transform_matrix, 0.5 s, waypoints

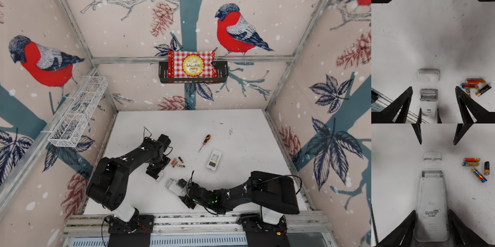R 138 65 13, 42 64 -65, 84 -54 0, 60. L 238 192 51, -3 0 -100, 85 -52 -2, 79. Camera -117 55 875, 64 -1 -77, -1 -100 0
right matrix: 0.350 0.839 0.417 0.138 0.544 -0.545 0.638 0.065 0.762 0.004 -0.647 0.013; gripper: 0.060
left matrix: 0.524 0.851 -0.026 0.238 0.851 -0.525 0.005 0.192 -0.010 -0.024 -1.000 0.051; gripper: 0.079

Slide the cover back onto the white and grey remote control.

right matrix: 0.340 0.844 0.415 0.137 0.550 -0.537 0.640 0.064 0.763 0.010 -0.646 0.013; gripper: 0.059
left matrix: 0.531 0.847 0.003 0.226 0.847 -0.531 -0.006 0.201 -0.003 0.005 -1.000 0.047; gripper: 0.080
